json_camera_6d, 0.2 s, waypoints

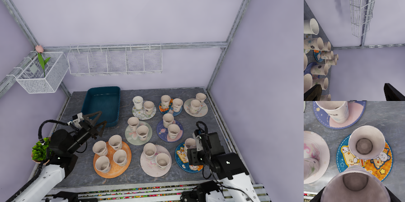R 209 258 669, -12 24 96, 99 -5 13, 69. L -240 84 664, 59 -63 51, -1 -63 -78, 85. Camera 818, 0 -66 -76
{"right": {"position": [0.209, 0.258, 0.669], "rotation": [-0.084, -0.969, 0.234, 0.989, -0.053, 0.135], "gripper": 0.069}, "left": {"position": [-0.240, 0.084, 0.664], "rotation": [-0.811, -0.451, 0.373, -0.005, -0.631, -0.775], "gripper": 0.085}}

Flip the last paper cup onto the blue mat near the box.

{"right": {"position": [0.227, 0.286, 0.690], "rotation": [-0.112, -0.959, 0.262, 0.992, -0.092, 0.087], "gripper": 0.064}, "left": {"position": [-0.248, 0.091, 0.666], "rotation": [-0.805, -0.445, 0.393, -0.007, -0.655, -0.756], "gripper": 0.084}}
